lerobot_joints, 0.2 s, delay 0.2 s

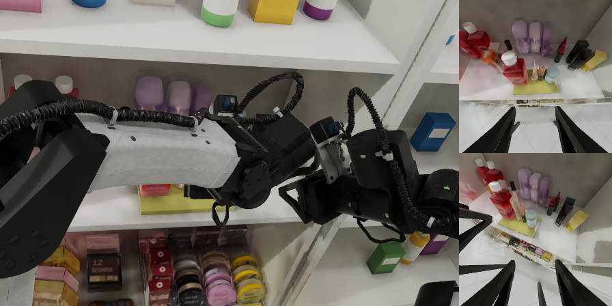R joints 46 51 33 -21 18 13, 237 -139 167, 74 32 -59, 41 -91 1, 59. L joints -65 97 73 -39 -44 -52, 271 5 172, 77 -1 -64, -2 -100 -1, 59. Camera -250 209 703, 69 -30 -66, -22 -95 21
{"right_j1.pos": 46.1, "right_j2.pos": 50.6, "right_j3.pos": 32.9, "right_j4.pos": -20.6, "right_j5.pos": 17.7, "right_j6.pos": 12.7, "right_grip.pos": 63, "left_j1.pos": -65.0, "left_j2.pos": 96.6, "left_j3.pos": 73.0, "left_j4.pos": -38.5, "left_j5.pos": -44.1, "left_j6.pos": -52.3, "left_grip.pos": 63}

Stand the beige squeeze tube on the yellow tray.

{"right_j1.pos": 46.1, "right_j2.pos": 50.6, "right_j3.pos": 32.9, "right_j4.pos": -20.6, "right_j5.pos": 17.7, "right_j6.pos": 12.7, "right_grip.pos": 63, "left_j1.pos": -65.4, "left_j2.pos": 95.3, "left_j3.pos": 72.3, "left_j4.pos": -39.5, "left_j5.pos": -46.6, "left_j6.pos": -53.5, "left_grip.pos": 63}
